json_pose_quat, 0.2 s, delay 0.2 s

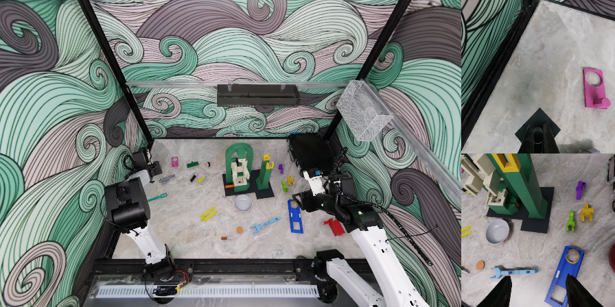R 228 -222 209, 60 38 -70, 33 -92 -22, 55. L 457 461 77, 67 20 -71, 33 -94 5, 10. Camera -126 57 887, 64 0 -76, 0 -100 0
{"right": {"position": [0.228, -0.222, 0.209], "rotation": [0.163, -0.914, -0.116, -0.351], "gripper": 0.055}, "left": {"position": [0.457, 0.461, 0.077], "rotation": [0.039, -0.911, -0.165, -0.377], "gripper": 0.010}}

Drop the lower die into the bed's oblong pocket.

{"right": {"position": [0.235, -0.173, 0.229], "rotation": [0.256, -0.873, -0.095, -0.405]}, "left": {"position": [0.434, 0.408, 0.101], "rotation": [0.001, -0.903, -0.200, -0.381], "gripper": 0.000}}
